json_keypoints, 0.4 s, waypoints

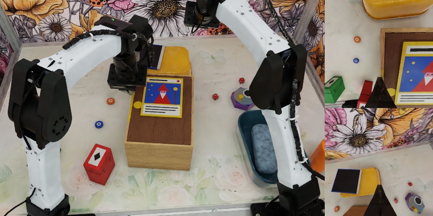R 546 -121 240, 68 -7 -73, -17 -98 -7, 0. L 343 102 152, 15 -2 -99, -14 -99 0, 0. Camera -240 47 813, 61 -4 -79, -6 -100 0
{"right": {"points": [464.5, -112.9, 327.8, 547.9, -111.1, 240.9, 544.5, -130.7, 239.5]}, "left": {"points": [324.1, 104.5, 270.4, 341.3, 91.6, 151.9, 344.0, 111.4, 151.9]}}

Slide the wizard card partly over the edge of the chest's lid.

{"left": {"points": [320.9, 74.1, 268.8, 336.0, 61.6, 150.0, 338.7, 81.4, 150.0]}}
